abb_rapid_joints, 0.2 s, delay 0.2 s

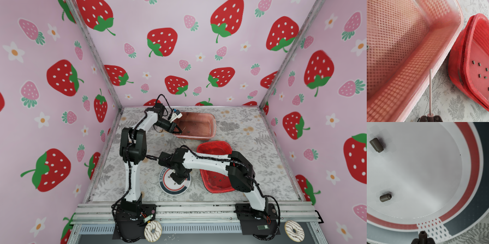R joints 68 123 101 -70 1 22, 150 70 57, -1 -3 -100, 72 -69 1, 6. L joints -12 127 106 -60 53 28, 419 81 119, -7 -80 -59, -66 -40 63, 4. Camera -124 63 878, 63 0 -77, -1 -100 0
T_ROB_R: MoveAbsJ [68.4,122.6,100.8,-70.3,0.7,22.3], vmax, fine, tool0;
T_ROB_R: g_MoveTo 5.5;
T_ROB_L: MoveAbsJ [-12.0,126.8,105.6,-59.5,52.9,27.6], vmax, fine, tool0;
T_ROB_L: g_MoveTo 4.5;

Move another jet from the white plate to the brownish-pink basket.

T_ROB_R: MoveAbsJ [56.6,104.6,94.7,-64.7,4.2,-14.3], vmax, fine, tool0;
T_ROB_R: g_MoveTo 1.6;
T_ROB_L: g_MoveTo 0.0;
